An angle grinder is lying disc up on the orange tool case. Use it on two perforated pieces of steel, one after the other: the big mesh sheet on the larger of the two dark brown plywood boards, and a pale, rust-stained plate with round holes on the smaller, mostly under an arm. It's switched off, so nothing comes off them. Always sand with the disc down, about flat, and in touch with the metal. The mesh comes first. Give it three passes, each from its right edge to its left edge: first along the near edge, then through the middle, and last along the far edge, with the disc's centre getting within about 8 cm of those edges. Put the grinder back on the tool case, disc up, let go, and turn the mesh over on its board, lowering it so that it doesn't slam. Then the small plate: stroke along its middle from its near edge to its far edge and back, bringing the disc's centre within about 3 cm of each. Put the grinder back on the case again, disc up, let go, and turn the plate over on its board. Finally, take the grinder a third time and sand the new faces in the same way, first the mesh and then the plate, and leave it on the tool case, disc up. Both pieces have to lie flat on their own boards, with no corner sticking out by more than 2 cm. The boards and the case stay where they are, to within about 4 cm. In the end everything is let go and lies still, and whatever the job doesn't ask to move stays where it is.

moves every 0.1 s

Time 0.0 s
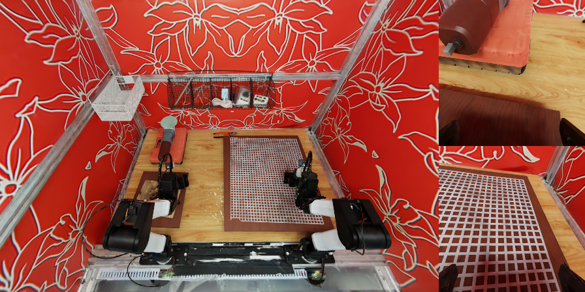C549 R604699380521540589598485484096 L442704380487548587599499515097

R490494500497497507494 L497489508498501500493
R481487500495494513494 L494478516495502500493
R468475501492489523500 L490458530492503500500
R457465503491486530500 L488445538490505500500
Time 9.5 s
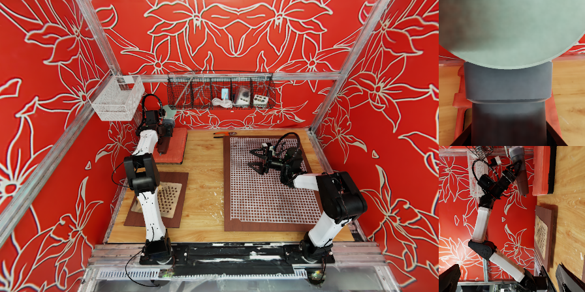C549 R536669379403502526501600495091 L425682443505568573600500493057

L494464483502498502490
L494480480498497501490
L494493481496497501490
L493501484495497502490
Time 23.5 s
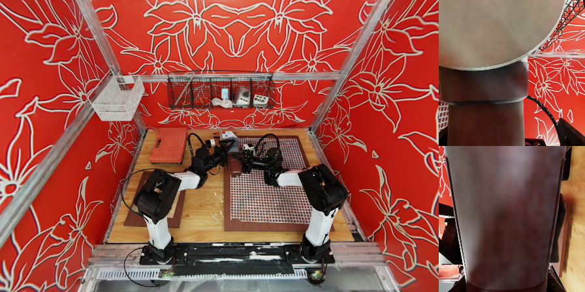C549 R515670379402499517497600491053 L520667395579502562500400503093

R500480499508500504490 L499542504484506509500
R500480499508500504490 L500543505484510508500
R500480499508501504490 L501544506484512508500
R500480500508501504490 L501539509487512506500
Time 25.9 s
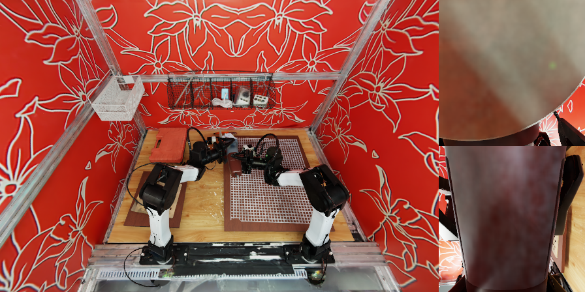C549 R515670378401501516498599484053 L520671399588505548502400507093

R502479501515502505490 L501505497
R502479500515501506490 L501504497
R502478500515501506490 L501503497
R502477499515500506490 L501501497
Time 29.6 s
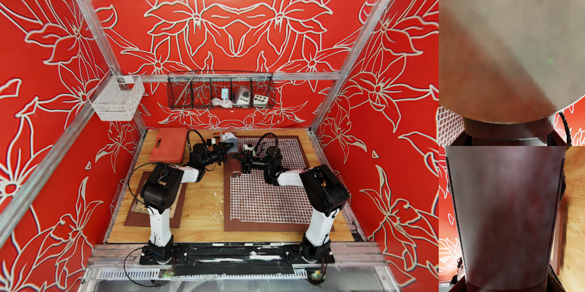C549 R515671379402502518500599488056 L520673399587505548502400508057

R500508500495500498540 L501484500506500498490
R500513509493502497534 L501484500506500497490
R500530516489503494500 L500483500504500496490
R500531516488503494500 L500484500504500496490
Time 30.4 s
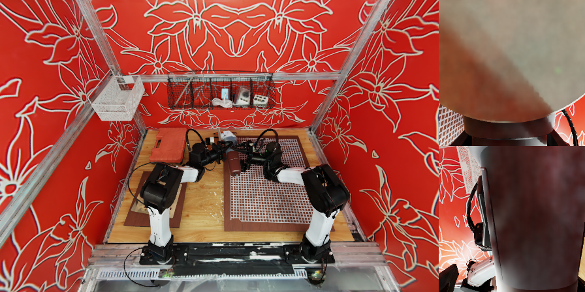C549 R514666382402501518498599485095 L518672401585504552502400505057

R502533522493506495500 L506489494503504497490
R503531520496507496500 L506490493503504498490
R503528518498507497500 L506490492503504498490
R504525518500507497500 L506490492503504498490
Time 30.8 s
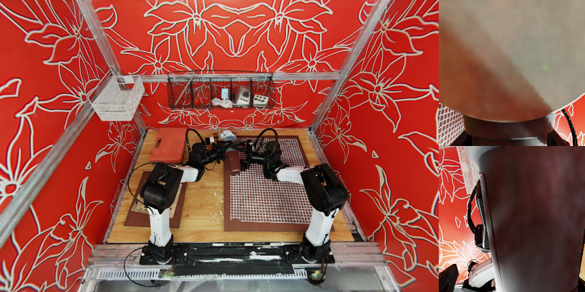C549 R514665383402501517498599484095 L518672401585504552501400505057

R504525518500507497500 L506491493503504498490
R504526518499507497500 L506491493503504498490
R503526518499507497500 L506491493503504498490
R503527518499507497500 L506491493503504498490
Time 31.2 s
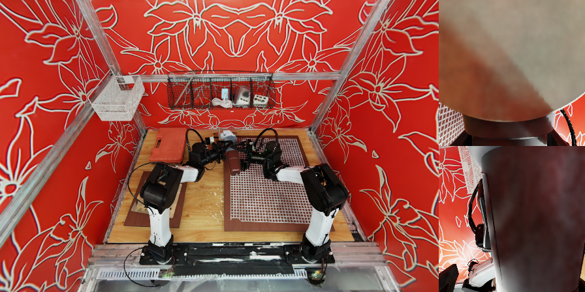C549 R514665383402500517497599486095 L518672401585504552501400506057

R503527518499507497500 L506491492503504499490
R503527518498507497500 L505492492503504499490
R503527516497506496500 L505492493504504499490
R504527514496505496500 L502492495504503499490
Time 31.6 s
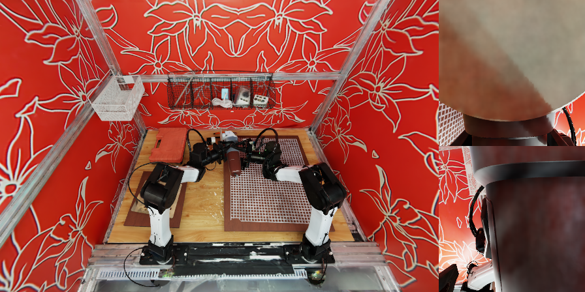C549 R514665385402498520496599489095 L520672399587504549501400505057

R504527511495504496500 L500492498503501499490
R503526506494503496500 L497492501503499498490
R502524503494502496500 L494491504502498498490
R502523503493502496500 L494491504502498497490
R504522503496502496500 L495491504502498497490
R507520503499502496500 L495491504502498497490
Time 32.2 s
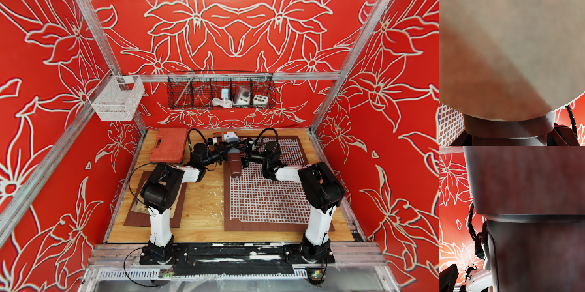C549 R514666387402498522496599490095 L521672398588504547502400504057

R507518503500502496500 L495491504502498497490
R508518503501502497500 L495491504502498497490
R508518503500502497500 L495491504502498497490
R508517503499502497500 L495491504502498497490
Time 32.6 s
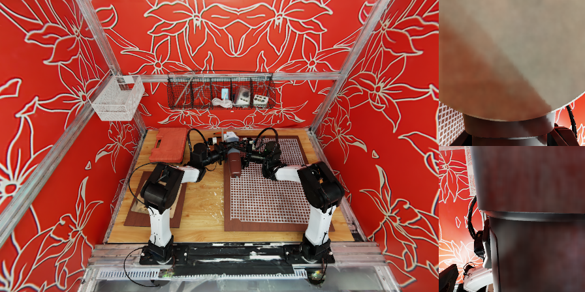C549 R514666386402498521496600493095 L521672398588504547502400504057

R508518503498503497500 L495491503502498497490
R508517503498503497500 L495491503502498497490
R508517504498503497500 L495491503502498497490
R508517504498503497500 L495491503502498497490
R508517504497503497500 L495491503502498497490
R508517504497503497500 L495491503502498497490
R509519501497503497500 L495490503502498497490
R509520499497503497500 L495491503502498497490
R509521497497503497500 L495491503502498497490
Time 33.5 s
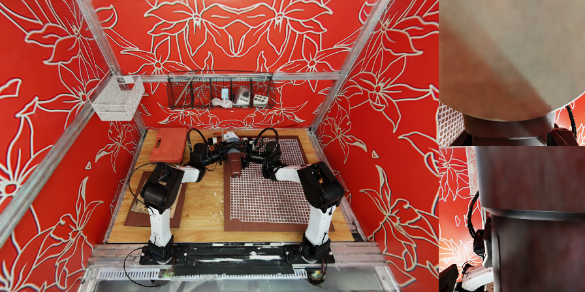C549 R514666386402497521496600496095 L521672398588504547502400504057

R509521498496503497500 L495491504502498497490
R508521499495503497500 L495491504502497497490
R508521500494502496500 L494491504503497497490
R508521500493502496500 L494491505503497498490
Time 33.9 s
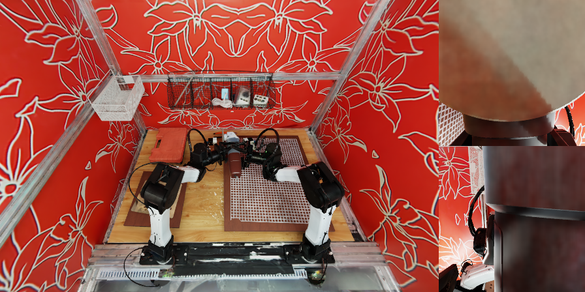C549 R515666386402496521496600498095 L521672398589504546502400505057

R507521500493502496500 L495491504503497498490
R507521500493502496500 L495491504504497498490
R507520499493502497500 L497490503504498498490
R501516494492498497500 L497488503506498498490
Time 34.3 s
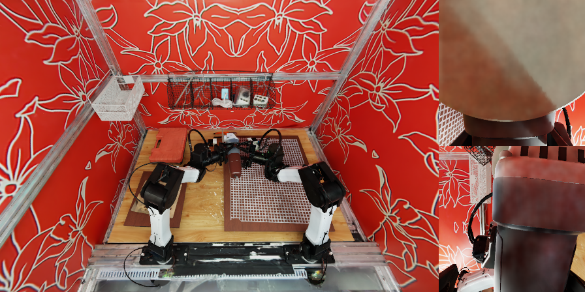C549 R519669389404498529497600497095 L521674398588506546502400509057

R493512487493494498500 L498485503507498498490
R491507486495493499500 L498483503508498497490
R493504488496494499500 L498482503508498497490
R493502489497494500500 L498482502509499497490
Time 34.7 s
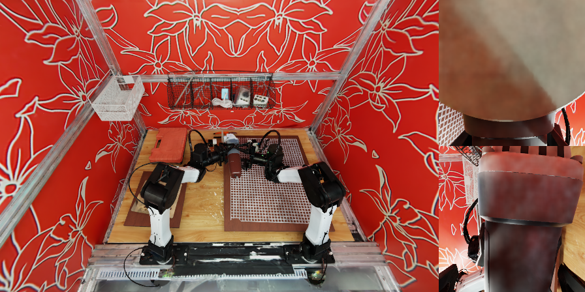C549 R519671388404501528499600493095 L521674398588507547503401510057

R494500492498496500500 L499482502509499497490
R497498495 L499482501509499497490
R499498498 L499482501508499497490
L499482500508500497490
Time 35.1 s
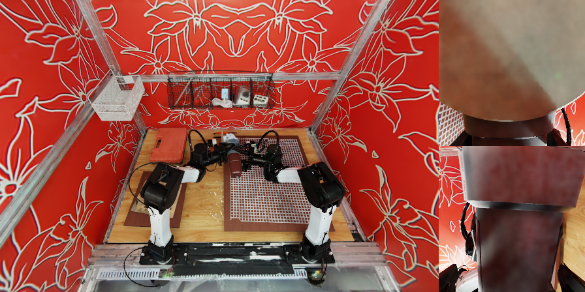C549 R517671386403501524499600492095 L521675398588507548503401510057

R501498500 L500482500508500497490
R501498500 L500481500509500497490
R500498500 L500481500509500496490
R500497500 L500481500509500496490
R500497501 L500481500509500496490
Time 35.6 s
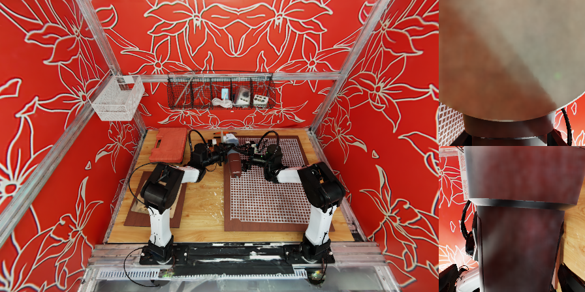C549 R518671386403501524499600491095 L521675398588508548503401510057

R500498501 L500481500509500496490
L500481500509500496490
L500481500509500496490
L500481500509500496490
R498501502498500500460 L500481500509500496490
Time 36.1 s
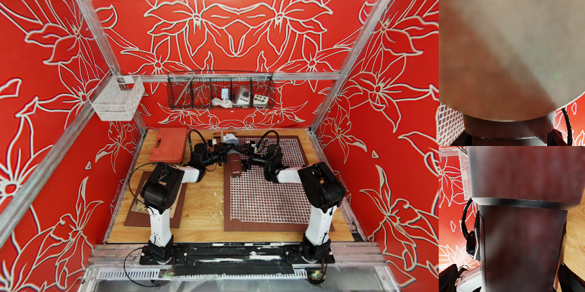C549 R518671386403501524499600491085 L521675398588508548503401510057

R496503503495501501460 L500481500509500496490
R496503503495501501460 L500481500509500496490
R497499503499501501460 L500484500508500497490
R498496503502501502460 L500490500506500498490
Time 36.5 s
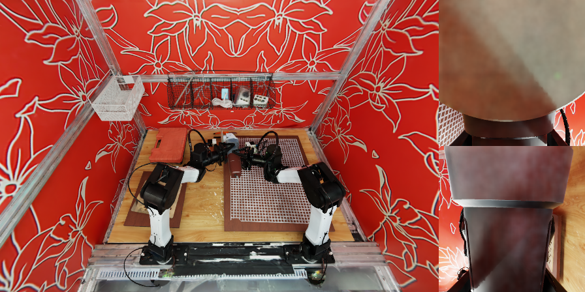C549 R517672386403502524499599488055 L521674398588507548503401510057

R498493503504501502460 L500494500504500499490
R498490502505501503460 L500497500502500499490
R498490502505501503490 L500498500
R498488502506501504490 L500501500501500500490
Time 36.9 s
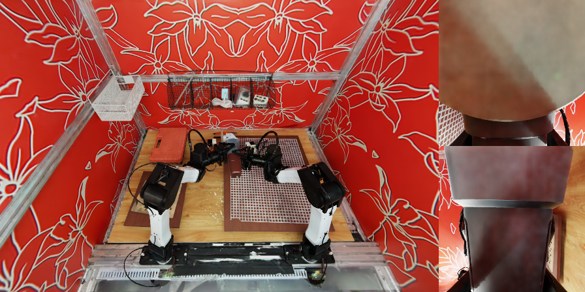C549 R517672386403502524499599488055 L521674398588507548503401510057

R498486502508501504490 L501503500500500501490
R498484502509501504490 L500507500498500501490
R498482502510501505490 L501509500497500502490
R499481502511501505490 L501510500497500502490
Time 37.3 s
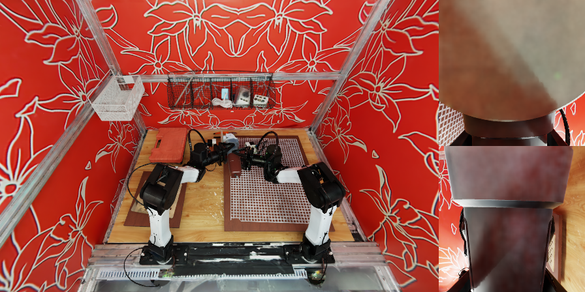C549 R517672386403502524499599487055 L521674398588508548503401511057

R499482502511501505490 L501510501
R499482502512501504490 L501510501
R499482502512501504490 L501510501
R499482503512501504490 L501510501
R499482502512501504490 L501510501
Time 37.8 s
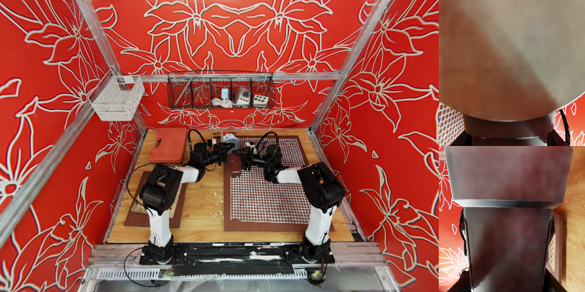C549 R517672386403502524498599487055 L520674398587509548504401512057

R499482502512501504490 L501510501
R499482502512501504490 L501509501
R499482502511501504490 L502509501
R500482502511501504490 L501509501
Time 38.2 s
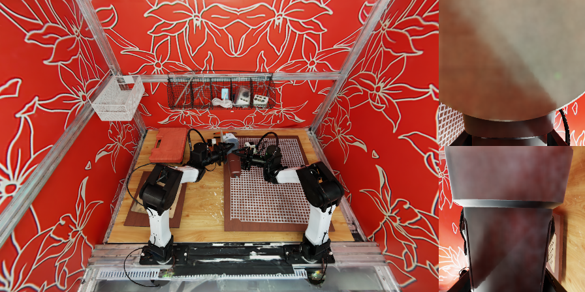C549 R517672386403500524497599488055 L520674398587509548505401510057

R500482502510501503490 L501509501497500500490
R500483501509501503490 L500509501496500500490
R500483501509501503490 L501509501496500500490
R500483501508501503490 L500509501496500500490
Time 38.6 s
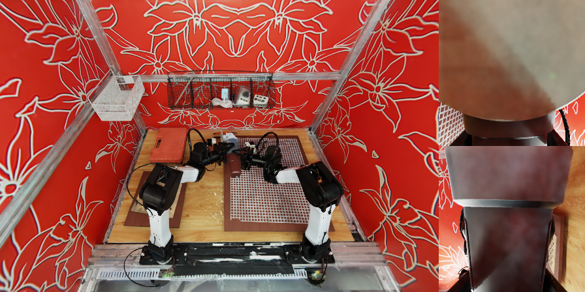C549 R517672386403500525497599489055 L520673398587508548505400509057

R500484501508501503490 L500510501496500500490
R500485501507500502490 L500510501495500500490
R500485501507500502490 L501510500496500500490
R501471498515500505490 L500513499494500501537
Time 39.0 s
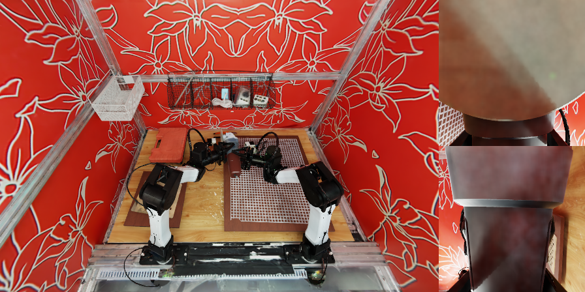C549 R517672386403500525497599490055 L520673399587508548504400509060

R501457495523499507490 L499516499492500503537
R502452494526499508490 L486519491491500505531
R501445491528497509490 L472535480488500509500
R501446490527497509490 L473539476487501510500
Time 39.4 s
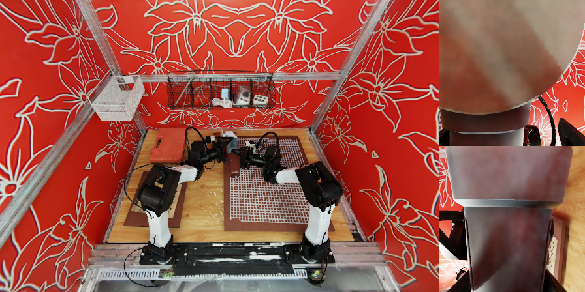C549 R516670386403498526496600495055 L518667398587503549499400507094

R503449492525498508490 L466538474489501509500
R505452494523499508490 L464538473490501508500
R507455496521499507490 L463539472490501508500
R512455496519500505490 L462537471491501508500
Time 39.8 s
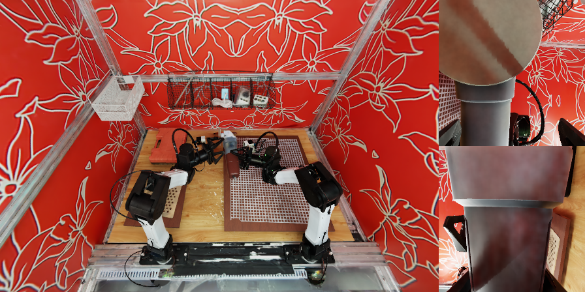C549 R515669385403496523496600498055 L506662393587499550497400502094

R516455495518501504490 L464542469490502508500
R518455494517501503490 L468549470487503509500
R526452489515503499490 L467549471487503509500
R533448482514503495490 L467546470488503508500
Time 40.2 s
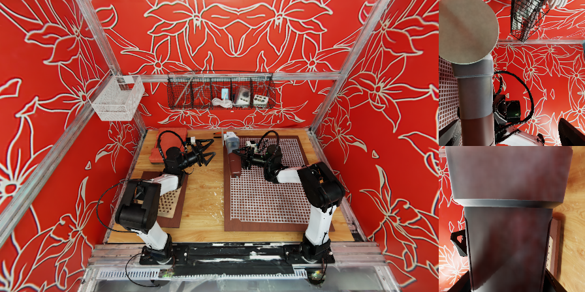C549 R519671387404503527501600493055 L495658388586495550497400496094

R529446478516502497490 L475548473487503508500
R530449475515502495490 L487551480485503508500
R529458473512503493490 L498554486484503508500
R529470469505504489490 L501557489482502508500
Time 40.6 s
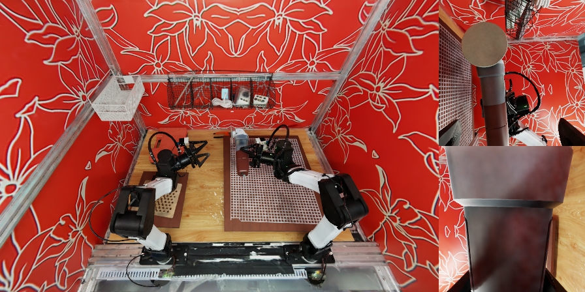C549 R528663383407512534510599493055 L489656384587494549497400492094

R529478467501505488490 L500557491482501507500
R527483468499507488490 L500557491482501507500
R524487468498507488490 L500557491482500507500
R523490468497508488490 L500553493482500507500
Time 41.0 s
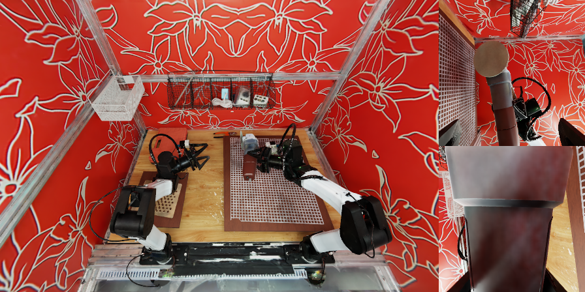C549 R537664376415531543525595481055 L489660383587497549499400495094

R521491469496508488490 L500544496484500506500
R520491470496508489490 L500535499486500505500
R519489471496508489490 L500528499487500503500
R517486472497508490490 L500523500488500502500
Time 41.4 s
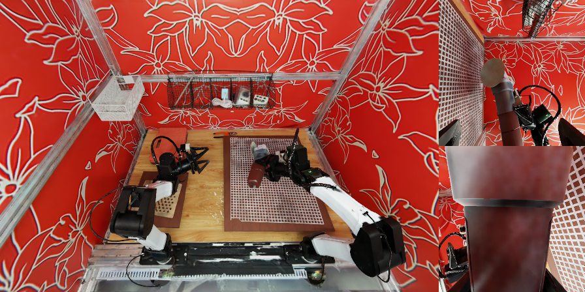C549 R546671367432555548539583461055 L489666382587503549503400500094

R515483473497508491490 L500519500490500501500
R514480475498508491490 L500514500492500501500
R515478478498510492490 L500509500494500500500
R516478480498511492490 L500504500497500500500
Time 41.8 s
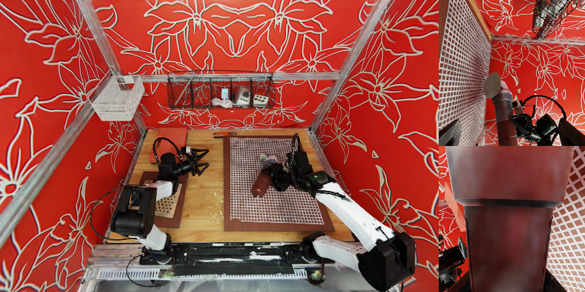C549 R554675357449573546550568447055 L489670382587507548504400507094

R518480481497513492490
R520485480495514491490
R522490478493515490490
R525495476492516488490
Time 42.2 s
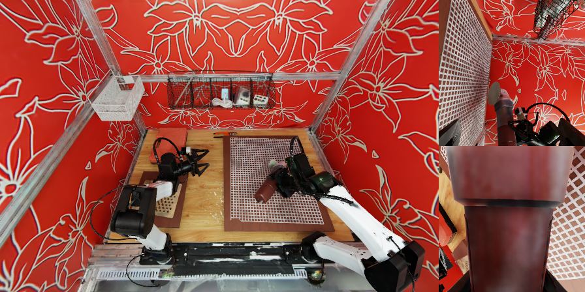C549 R560676350466583544554555437055 L489670382587508548504400508094

R528498473491517487490
R532500472490518485490
R536502470490519483490
R540503468489519481490
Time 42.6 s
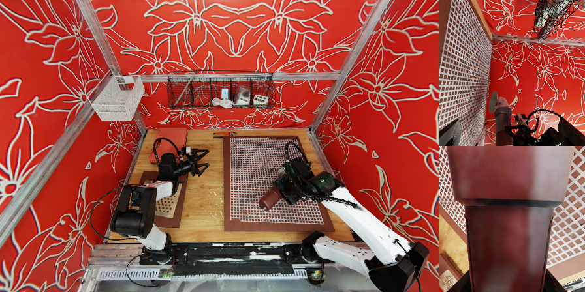C549 R566677341483591538555540427055 L489670382587508548504400508094

R543505465488519478490
R546507461487519477490
R546509460486519476490
R543508465487517478490
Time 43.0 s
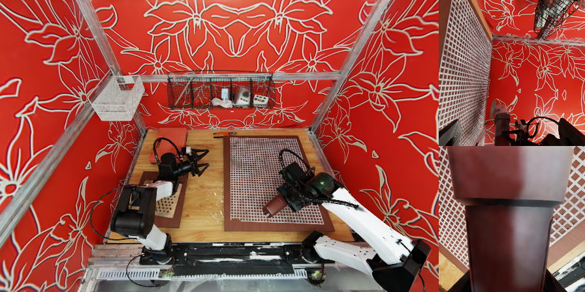C549 R571679333498595530552527419055 L489670382587508548504400508094

R543507466488516478490
R542506468488515477490
R542506469488515477490
R542506469488514477490
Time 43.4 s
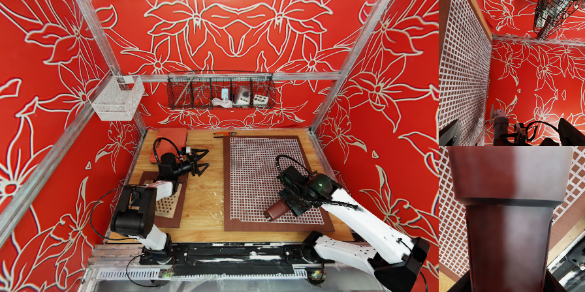C549 R573680329504597525548520415055 L489670382587507548504400508094

R541505473489512477490
R541505473489511477490
R541506473489511476490
R542506472488511476490
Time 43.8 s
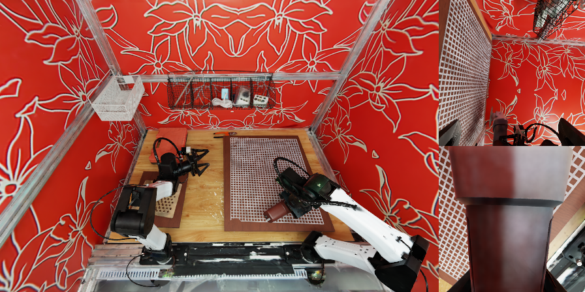C549 R573680327506597523545518412055 L489670382587507548504400508094

R543507470487511475490
R545507469486511474490
R545507469487510474490
R545506471487509475490
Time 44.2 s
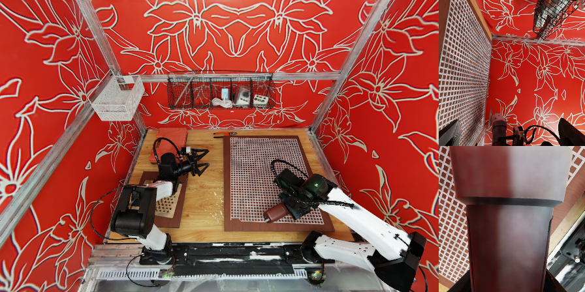C549 R573681326508598520542515410055 L489670382587507548504400508094

R546505472488508475490
R546505473488507475490
R546505473488507475490
R546505473488507475490
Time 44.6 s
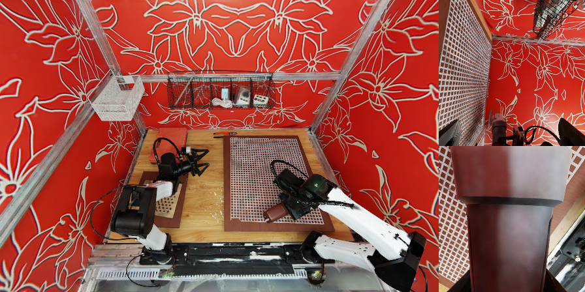C549 R573681325508598520541515410055 L489670382587507548504400508094

R546505473488507475490
R545504473488506476490
R542503474489504478490
R539502474489502480490
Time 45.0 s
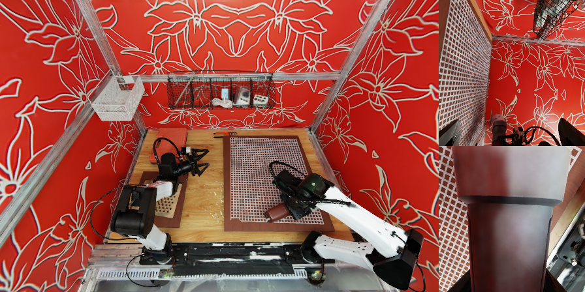C549 R576682325516597519537512408055 L489670382587507548504400508094

R534501475489501483490
R530500476489500485490
R525500477490500487490
R521500480490499490490
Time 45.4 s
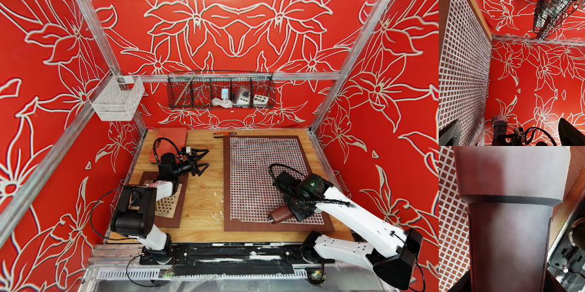C549 R580682323523596517537507407055 L489670382587507548504400508094

R518500482491500491490
R514499484492500493490
R512499486493499494490
R510499488495499495490
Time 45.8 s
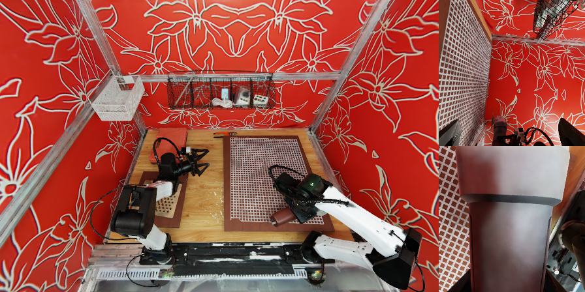C549 R582682321527596513537502407055 L489670382587507548504400508094

R508499491496500496490
R506499493497500498490
R504499495
R502499497
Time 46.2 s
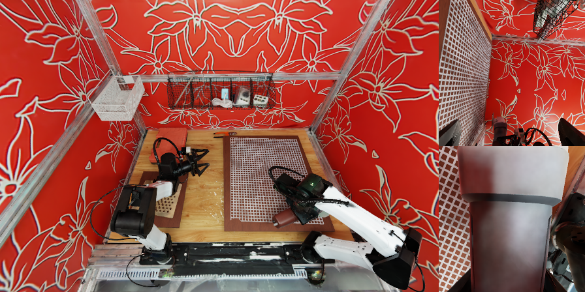C549 R583682320528595511537500407055 L489670382587507548504400508094

R502500497
R511510493498497493490
R519521489497495486490
R519532491499494485490
R512535497502493488490
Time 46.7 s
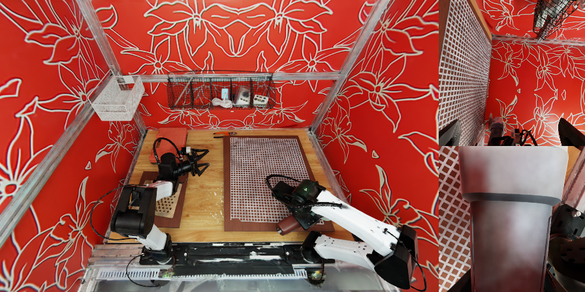C549 R588689316539592508542490410055 L489670382587507548504400508094

R501530505505496496490
R493527510507499501490
R490519508505501504490
R490514503502502505490
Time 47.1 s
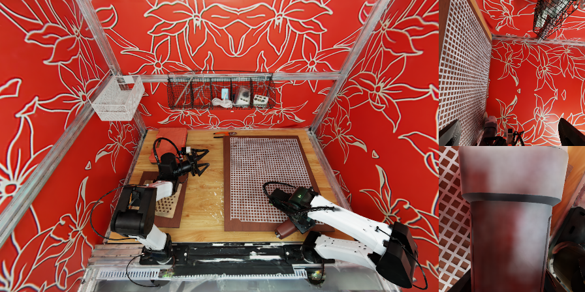C549 R587697317539591512545492411055 L489670382587507548504400508094

R485508496500496504490
R479506489498489503490
R474506483497483503490
R474507481495482503490
